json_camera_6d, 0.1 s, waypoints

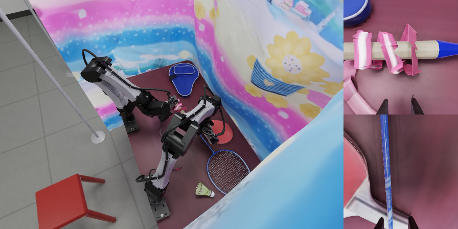R 150 95 996, -5 57 82, -84 42 -35, 23. L -13 -13 1068, 54 6 84, 52 76 -39, 23. Camera 956, 0 -53 -85
{"right": {"position": [0.150, 0.095, 0.996], "rotation": [0.540, 0.706, -0.458, -0.840, 0.417, -0.347], "gripper": 0.023}, "left": {"position": [-0.013, -0.013, 1.068], "rotation": [0.659, -0.649, -0.380, 0.523, 0.758, -0.389], "gripper": 0.023}}

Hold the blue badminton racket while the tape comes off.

{"right": {"position": [0.160, 0.113, 0.997], "rotation": [0.546, 0.710, -0.445, -0.838, 0.450, -0.310], "gripper": 0.022}, "left": {"position": [0.007, -0.010, 1.072], "rotation": [0.611, -0.688, -0.391, 0.543, 0.724, -0.425], "gripper": 0.022}}
